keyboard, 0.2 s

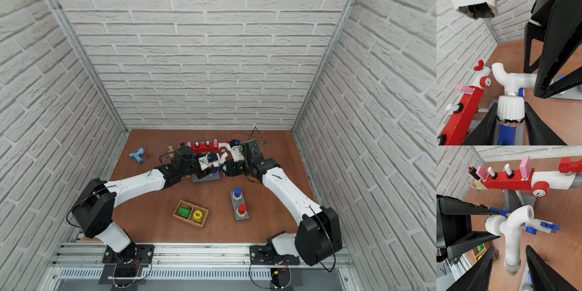R 37 692 453, -58 69 43, 80 39 45, 48. L -23 701 477, 76 45 48, 33 37 -87, 38. Camera 889, 0 77 64, 100 0 0

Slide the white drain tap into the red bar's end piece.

R> f5 s4 k1 q1 l1 L> x38
